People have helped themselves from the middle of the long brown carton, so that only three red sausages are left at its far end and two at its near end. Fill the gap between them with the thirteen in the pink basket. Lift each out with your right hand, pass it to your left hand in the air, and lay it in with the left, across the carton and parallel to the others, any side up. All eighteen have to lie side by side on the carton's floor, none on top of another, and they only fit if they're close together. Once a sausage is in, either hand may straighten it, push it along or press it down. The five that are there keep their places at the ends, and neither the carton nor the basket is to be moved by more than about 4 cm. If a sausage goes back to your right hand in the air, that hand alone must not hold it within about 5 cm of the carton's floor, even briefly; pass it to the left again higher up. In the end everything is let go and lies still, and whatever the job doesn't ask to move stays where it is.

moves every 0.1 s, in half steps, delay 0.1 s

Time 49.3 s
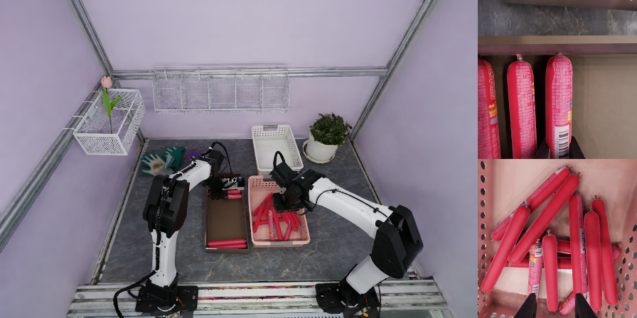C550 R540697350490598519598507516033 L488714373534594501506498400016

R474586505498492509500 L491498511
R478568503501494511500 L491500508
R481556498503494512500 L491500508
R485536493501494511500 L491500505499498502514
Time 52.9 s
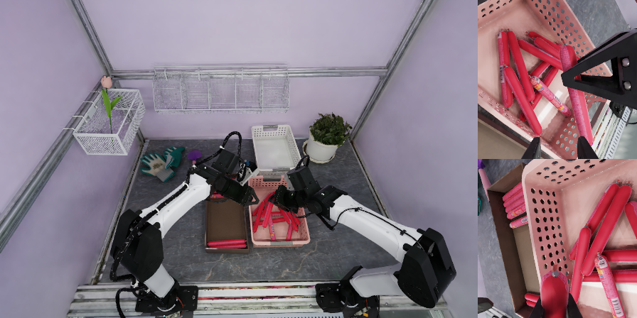C550 R529683353445574539574565481016 L516675348571571504559445441031

R475462519514520534500 L515490484496484476500
R479466517512518530500 L516482489500488477500
R482468516512516524500 L519474492504490478500
R485472513511514521500 L519474492506492479500
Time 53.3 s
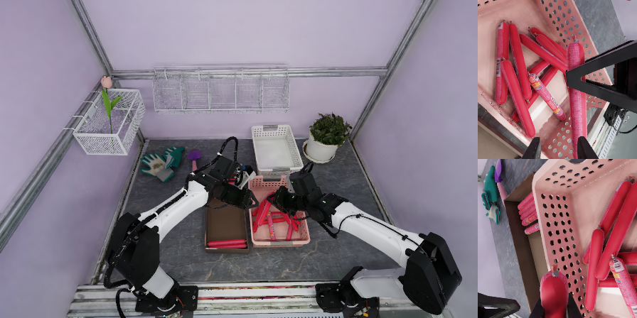C550 R528683353440567545565573478016 L516679346573568506561439450031

R488478509512512520500 L516478489505494481500
R491480508511512519500 L514478488506496482500
R491476511512510514500 L513476493507498485500
R489468517511508511500 L515472494508500486500
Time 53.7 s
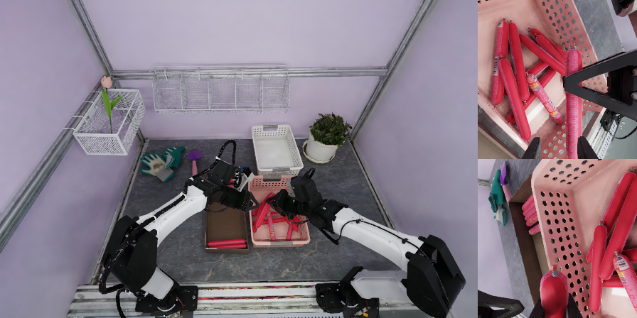C550 R527685351438564546560576476016 L516680345575566508561436453031

R489464517511508509500 L515470494508502486500
R492468517509508507500 L513472493510502487500
R493470515509508507500 L513472493509502489500
R495470516509508507500 L512474491509504489500
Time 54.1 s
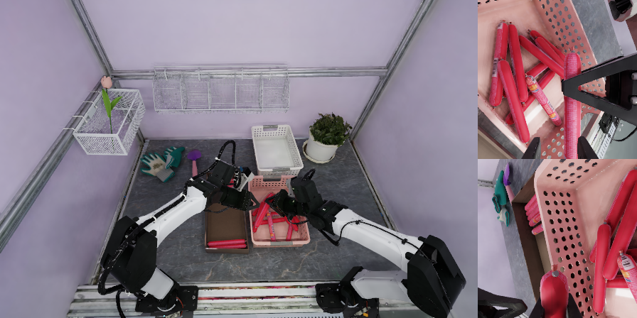C550 R527684352437562547559577476016 L516679345576565509561436453031

R496472515511506506500 L511474496507502491500
R496480512508504503500 L507484498505502494500
R497488508 L503496500
R499492504
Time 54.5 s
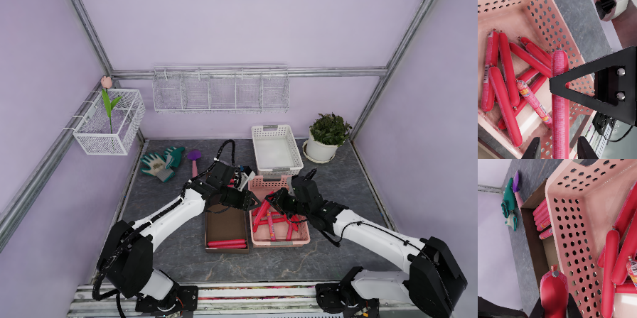C550 R526682353437559551557579478016 L518676345579561510557435450031

R498494503
R498494503
R499494502
R499496502
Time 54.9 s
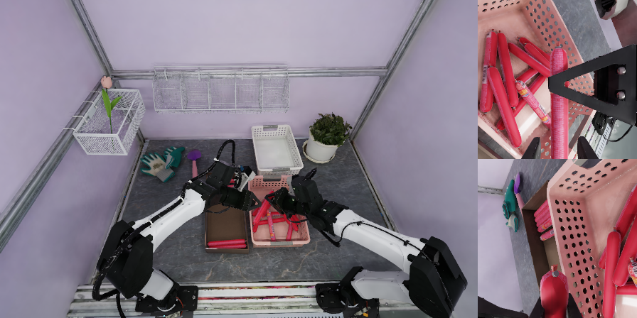C550 R526681354437558552556580478016 L518676345579561510557435450031

hold
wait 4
L513512500496502502500
L527522498492506504500
L540532498491508505500
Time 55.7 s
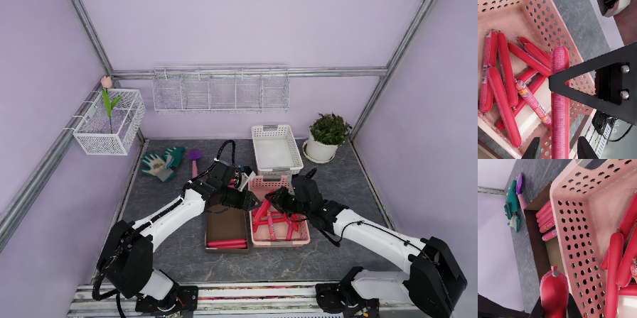C550 R526680354437558552556580478016 L519677344578562509557434450031

L546534500491508505500
L532516505493504502500
L521502509
L511492511
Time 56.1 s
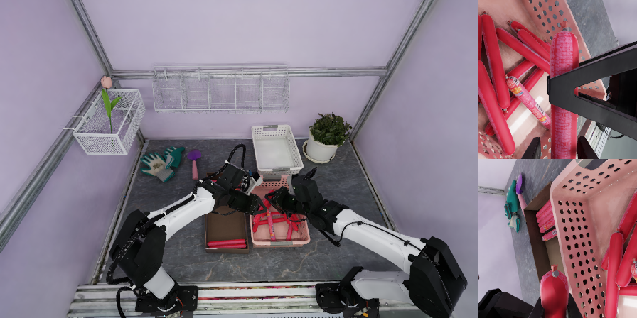C550 R526680354437558552556580478016 L523683343576564502557434451031

L509490512
L509492512
L510492510
L507494508501500498479
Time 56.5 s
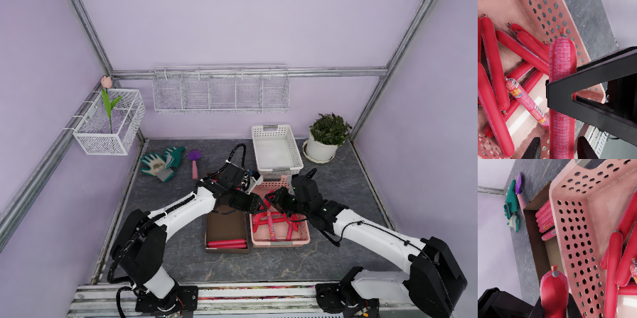C550 R526681354437558552556580478016 L524682343577564503557434452031

L505498504500500500479
L503500502500500500487
L502500501500500500495
R500500500500500500514 L500502500500500500495
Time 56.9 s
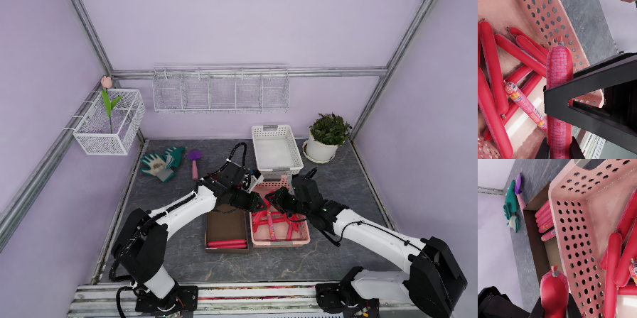C550 R526681354438559552556580478018 L524682344577564503557433452016

R498500499500500500512 L500504497502500501495
R504496495498498496508 L488510496505504504505
R510494490497496490500 L475518496508508506500
R524500476496494482500 L448526508513516510500
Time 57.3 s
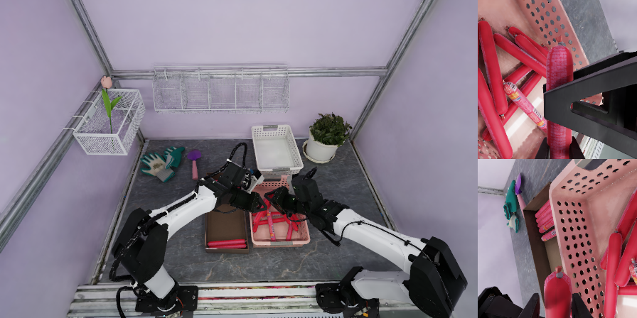C550 R526680354438560551558579479028 L524682344577564502556435448016

R538510461496492476500 L423532514515522517500
R543516455494492475500 L415534515514524518500
R540518458494492472500 L415530518514528518500
R536524460493494469500 L420524518515532517500
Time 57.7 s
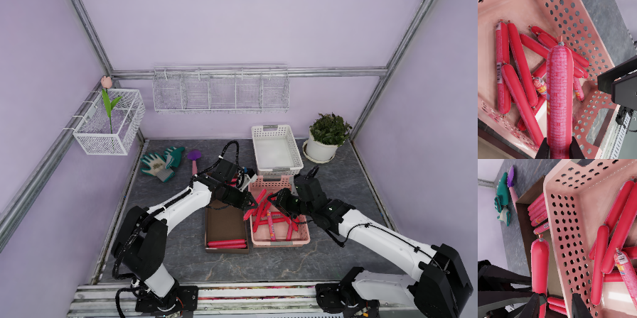C550 R530680349441565548565573480028 L514686349572569502557443441016

R533524465493494469500 L422520518513532515500
R521512466493492467500 L421526520515536519500
R511500470493490464500 L424532517517540521500
R506496479495494471500 L444528504512534517500
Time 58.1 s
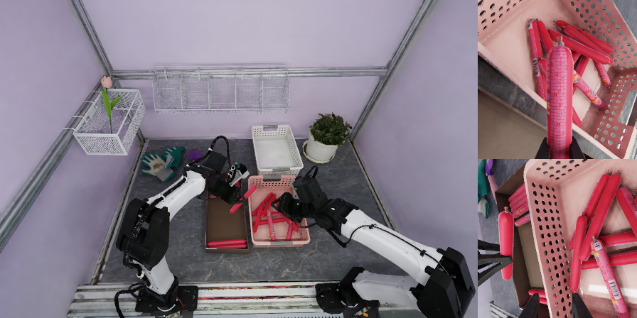C550 R531678345448574543576563483028 L503689357566575500551455427016

R515516471491494465500 L443530501512534520500
R528536458488494460500 L443532501514536524500
R528536448487492455500 L441530510518538526500
R526528447488490453500 L437532512521538529500
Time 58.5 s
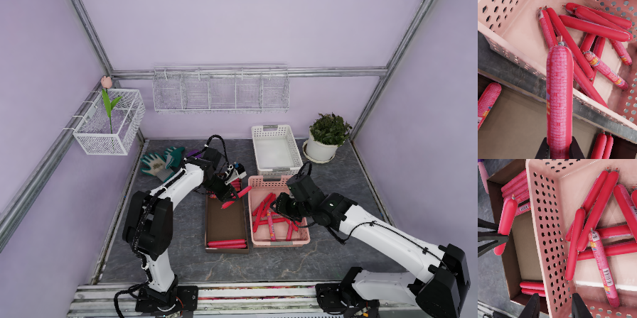C550 R531679340457582539585551486028 L497692361559581498542467415016

R528526451490492451500 L441530504521540529500
R532526456490494451500 L447526499519540530500
R533528467491496460500 L458520495513530523500
R535526471492496458500 L461518495512528524500
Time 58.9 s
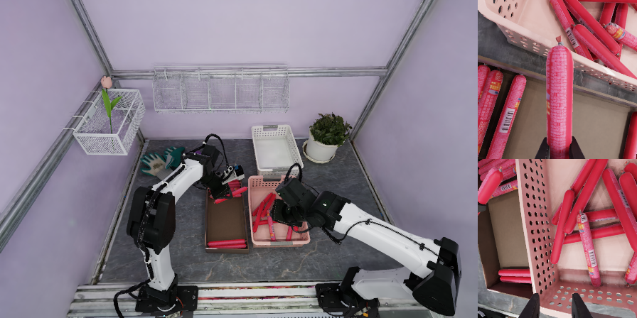C550 R531679334468589534592537490028 L492694363551586499530481407016

R535522474492496458500 L462518493512528524500
R527518478493496464500 L466516491508524522500
R526516477494496462500 L469516491510526523500
R526518477492494458500 L470516489512530524500
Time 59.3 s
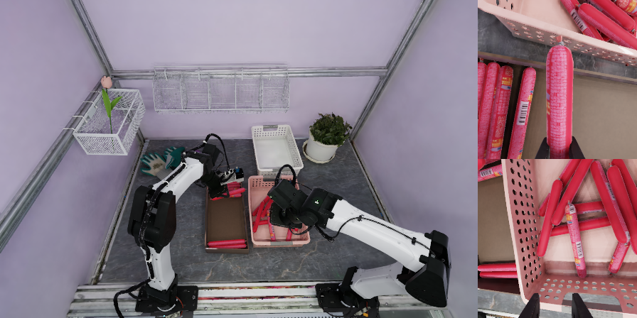C550 R532680332481593530597523493028 L489696365542591502520492402016

R519516479494494459500 L473514489510528523500
R515516484494496465500 L479512488507524521500
R521514486497498472500 L484510485503518515500
R523512490497500478500 L485508483499512512500
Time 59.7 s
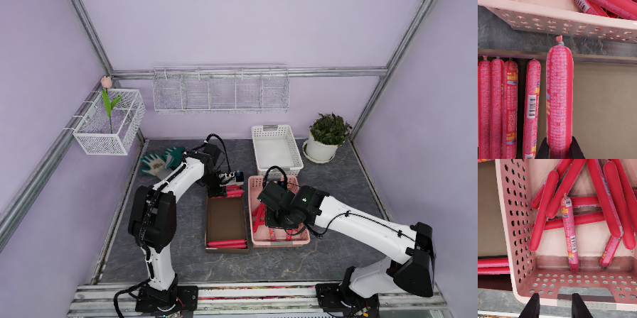C550 R530681330489595528599512496028 L487697366537593504510500401016

R526510492498502483500 L486508482495506509500
R524512496498502486500 L486508482494504508500
R522512494498502486500 L489506481492504507500
R521512496498502486500 L489506481494502505500
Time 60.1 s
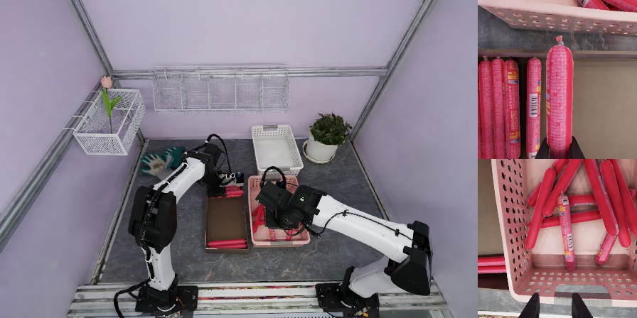C550 R532681330492596527600509496028 L487697365535594504508501400016

R518512496499502489500 L491506483494502505500
R511508496499502492500 L493504487495502504500
R507504498 L495504491
R502504497 L498502493
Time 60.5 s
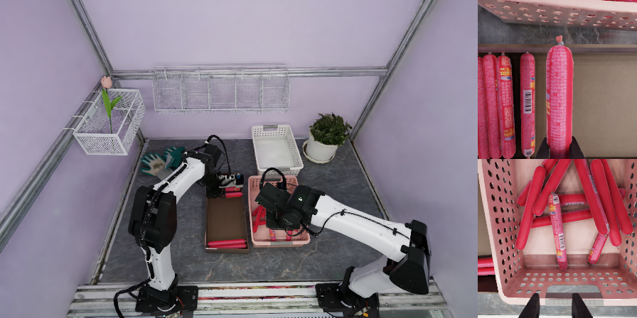C550 R533682329497596527600505496028 L486697364533594501507499400016

hold
hold
hold
hold
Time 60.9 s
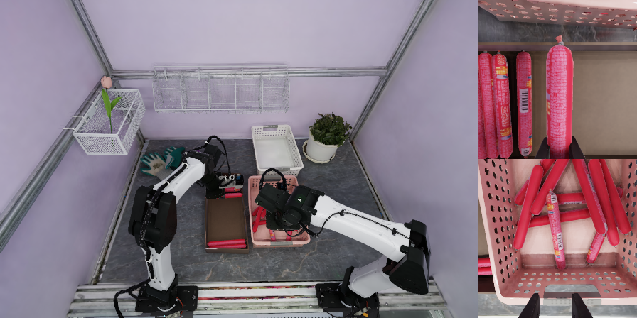C550 R533682329497596527600504496028 L486697364533594501507498400016

R493512502494498501506 L500510510
R488522503489496501506 L500520520
R487546513476490504500 L500540533500500503500
R486560522467484507500 L499552547
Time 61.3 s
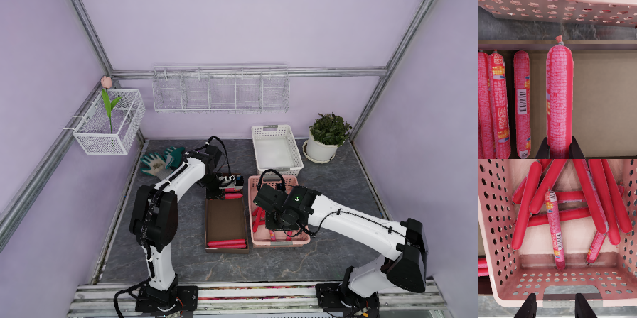C550 R533685329499597523600502497033 L486701364532595498506496400016

R490570533460480512500 L500560543506500502500
R489576530457476512500 L501562534508500499500
R485576532455472516500 L498552522508498499500
R480572535456470517500 L494546508507498498500
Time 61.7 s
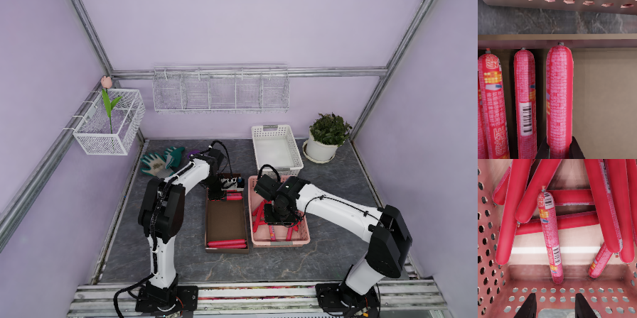C550 R535700336499600499600501501033 L486711367531595498506496400016

R476544527468476518500 L494530508506498499500
R472544519478480518500 L495518509506498499500
R475550509484482518500 L495508509506498499500
R477546507488486516500 L495506506
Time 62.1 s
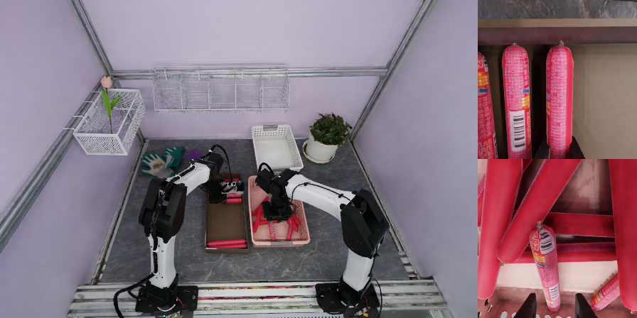C550 R533708340496599489600505507033 L486713367531595499506497400016

R484548501492490514500 L494506508
R493542492496494512500 L495502514
R500530487495496509500 L494502521
R499516489495498509500 L495502526
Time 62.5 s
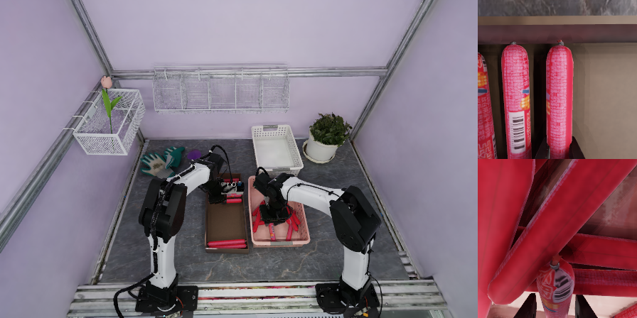C550 R533715339495599486599506511033 L486714367531595499505497400016

R494504495497498510500 L495500526
R495502494495498509500 L494498521
R498500493497498508500 L495498514
R498498493497498508500 L494498511
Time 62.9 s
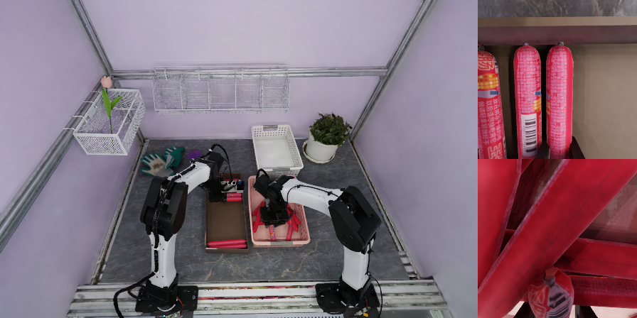C550 R532716340494599487599507511033 L486714369531595500506498400016

R498498493497498508500 L494498511501498498514
R498498493497498508500 L494500511501498498509
R498500493495498506477 L495500509501498498505
R498500493495498506477 L498500503
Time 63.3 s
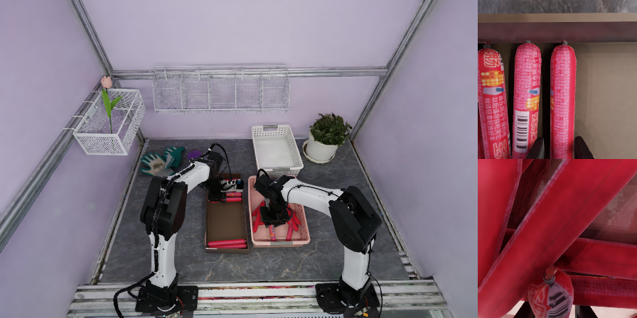C550 R532716339493599486599508511024 L485714370531595500506498400025

R496500495496498505487 L502492501
R497498498498500503495 L502482501
R498490499499500502495 L505462494500498497500
R501480498 L507448485496494495500
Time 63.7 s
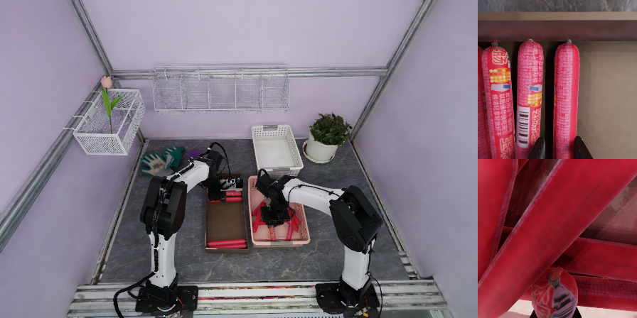C550 R532716339491598485599511511015 L485713371531595501507499400025

R504448498503506510506 L518436464490484487500
R508418496506512518500 L532420449486474479500
R508384493509520527500 L550408443484466472500
R506370495511524531500 L558410439479460468500
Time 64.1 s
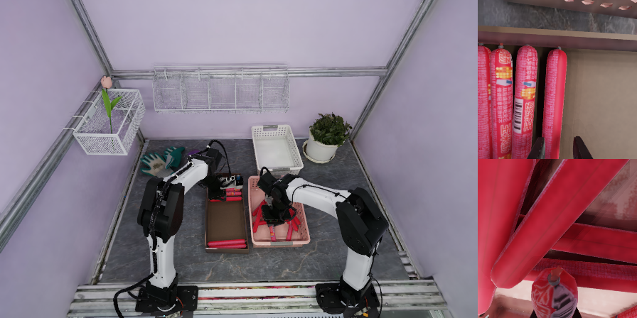C550 R532707339482598488598519509015 L487705368536593500516494401025

R504378498510528533500 L567416428475460468507
R501390498508530532500 L568420419470460467507
R498424503505528526500 L563418420473462469505
R490450510504524524500 L559418421477466472500
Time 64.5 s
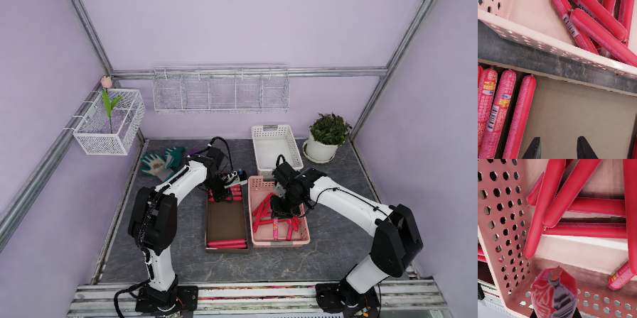C550 R533689338464593497593536500015 L495694358548588498532481407031

R483470515504522524500 L555420426478468473500
R484480518504518518500 L541440444483476479500
R474472530508520522500 L542442446483476479500
R465464541512520524500 L544442443483476479500
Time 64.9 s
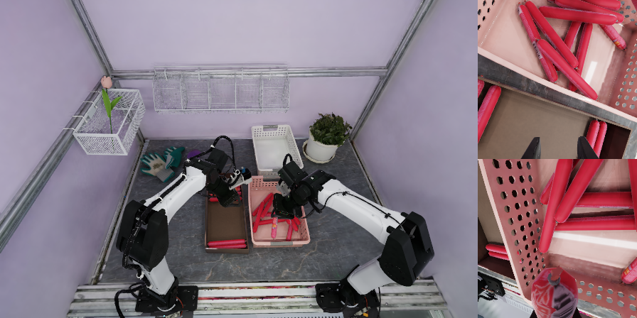C550 R531688338457590499590543493015 L502685350556583498541470414031

R462462546515522527500 L550434435484474478500
R471466541513520523500 L541442451489480481500
R471464541515522527500 L542446469487474477500
R467460543515526532500 L548454481482468474500
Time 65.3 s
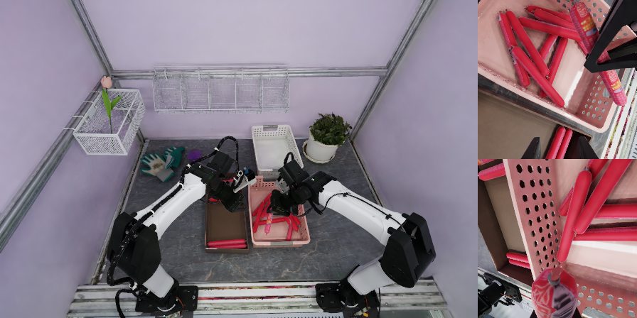C550 R527686342449586505585552487015 L507677343562579499548462421031

R467456543518530539500 L551464494481462470500
R466452544520532543500 L552464502481462465500
R466446547523532546500 L538478504481460462500
R465440551523532546500 L526488500483462464500
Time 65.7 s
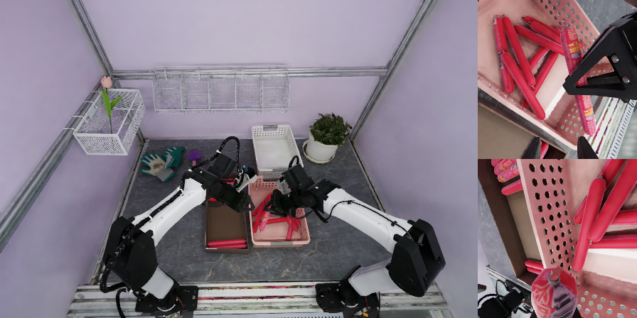C550 R524686343438577515574564480015 L513676343569572503557448437031

R469440549522526537500 L518488494489472469500
R475450539518520529500 L517478498498480473500
R483460528516514522500 L518472504504488478500
R491472518514512518500 L516476499506492482500
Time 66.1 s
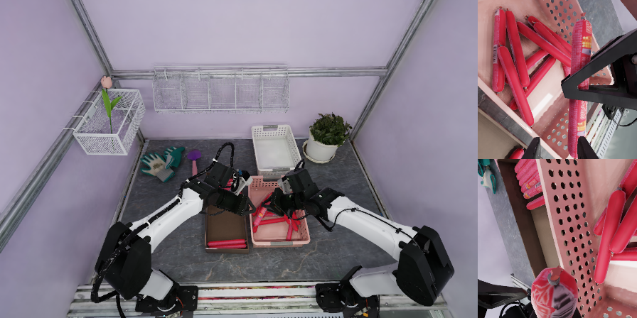C550 R522684346431568524564573477015 L513679341574567506560438449031

R495476516513512515500 L512480497505494484500
R495476516513510515500 L509484492504494485500
R494474518513510515500 L510484490505496486500
R492470519515510514500 L511480493507498488500
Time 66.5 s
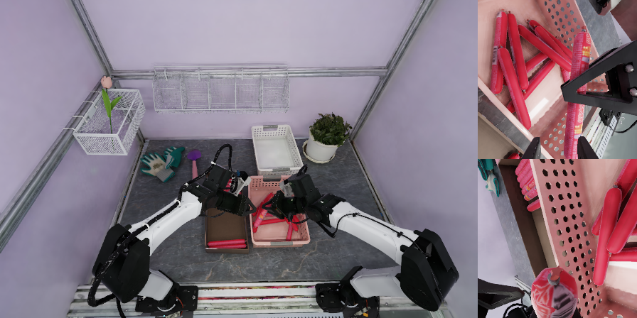C550 R523686345430566526561575475015 L513680341576565508560436453032

R491466521513508513500 L512476494509500489500
R490464523513508510500 L511476496509500489500
R490464523513506510500 L509478495509502489500
R491466521511506509500 L508480493507502491500
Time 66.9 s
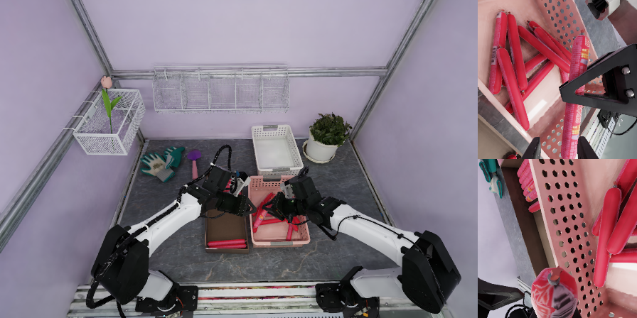C550 R523686345429564528560576475015 L513680341577564510560435453032

R491466521512506507500 L508482493506502492500
R494470518511506506500 L507486498505502494500
R495476516509504505500 L504494498
R496482512506502502500
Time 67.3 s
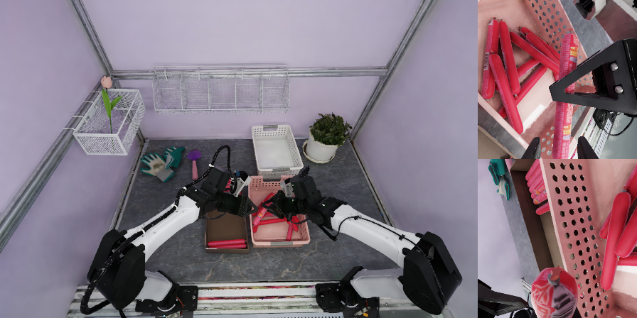C550 R522683347427561531557579477015 L515677340579560511557434450032

R497488508
R496492505
R498494503
hold
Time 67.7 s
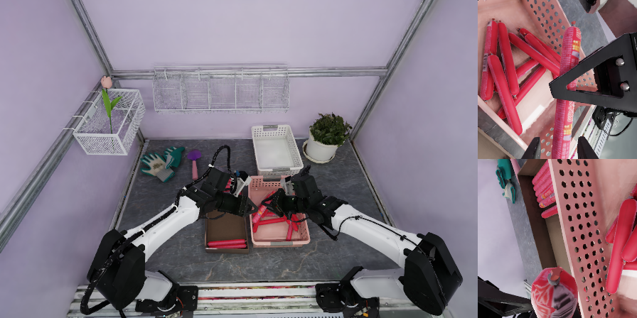C550 R522682348427560533556580478015 L515677340579560511557434450032

hold
R500504497
R500506497
R500506497
R501506498
R501506498
R501506498
R501506498
R501506498
R501504498
R501504498
R501504498
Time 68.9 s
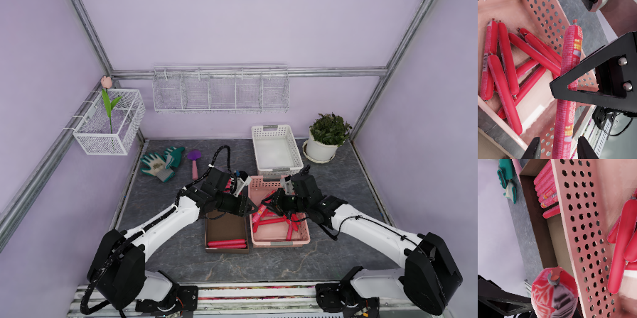C550 R522681348427560532556580478015 L515677340579560511557434450032

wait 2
L507500501506506502500
L513500503510512503500
L528508504512516504500
L538516510509518505500
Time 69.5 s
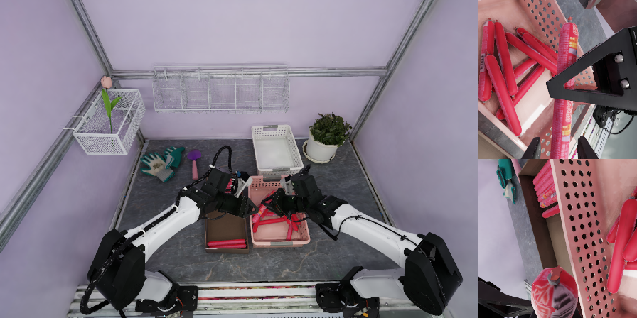C550 R522681348427560532556580478015 L516677339579560509555436446032

L544522512504516505500
L545526514501512506500
L530514513502508504500
L519504515
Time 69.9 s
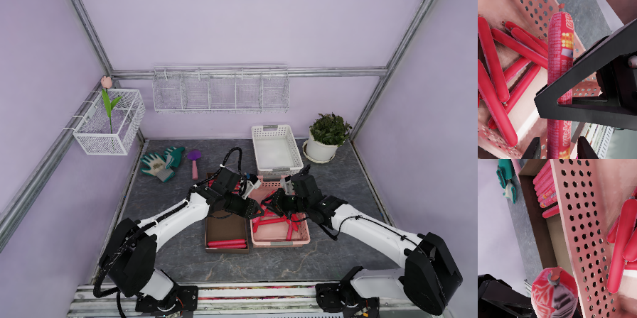C550 R522681348427560532556580478015 L522682339578563502552437443032

L509496515
L508496516
L506498515
L506498515
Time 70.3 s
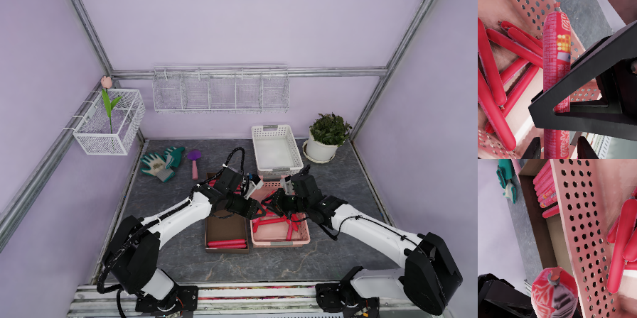C550 R522681348427560532556580478015 L522681339578563502552438442032

L506500512502498501478
L502504507502498501478
L499504504500498503488
L502502501500500500495
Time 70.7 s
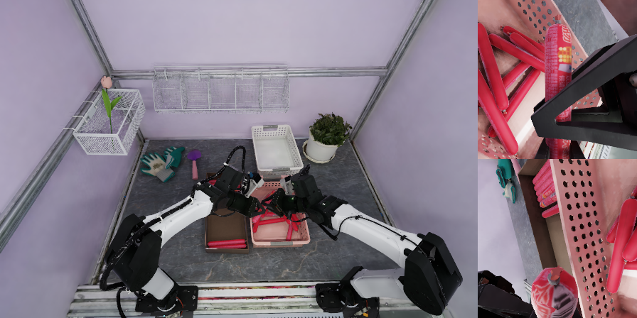C550 R522682348427560532556580478015 L523681340577563503553438441016

R500502500500500500514 L500502500500500500495
R500502500500500500513 L500502497500500500495
R511492496500502497509 L482510496502502501504
R523484490499504494500 L467518494505506504500
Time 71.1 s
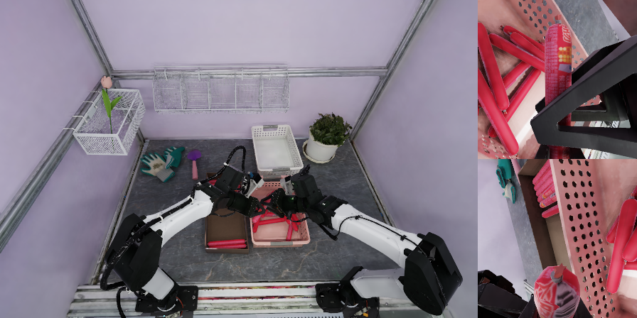C550 R522682348427561532556580478027 L523682340577563503553439441016

R538488484497506488500 L439520503508512509500
R548488481499508482500 L417520509509516512500
R551490484499508479500 L410512511511520511500
R550502491497512472500 L412508518513524513500
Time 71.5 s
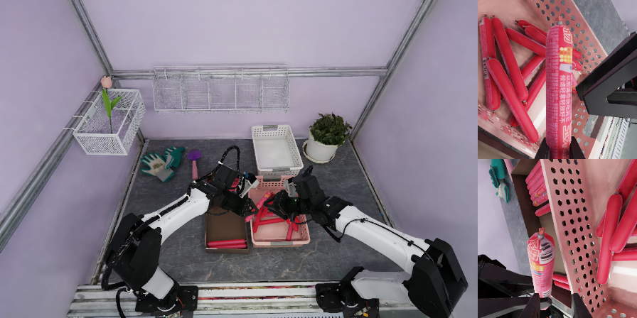C550 R527682344432566532562575476027 L512686344573568503554445436016

R546504500496512469500 L421502520515530514500
R541502506498512470500 L432504518511530511500
R518492509496514466500 L431520517512534514500
R498488509494516462500 L431532514512536517500
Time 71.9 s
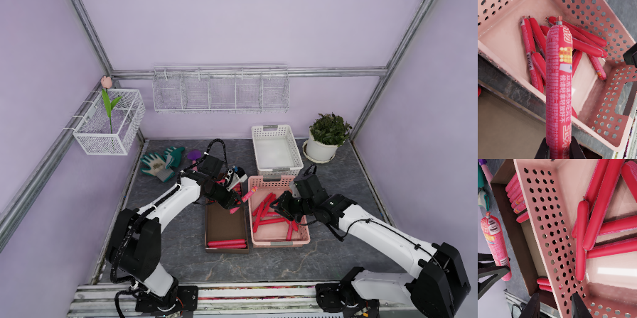C550 R532683345444575534570565471027 L501686351568573503551456426016

R494490508493512469500 L452526503507530513500
R509500505493518467500 L453526502511530516500
R526510502491522460500 L452526503514532518500
R522508502490524454500 L450528509517534521500
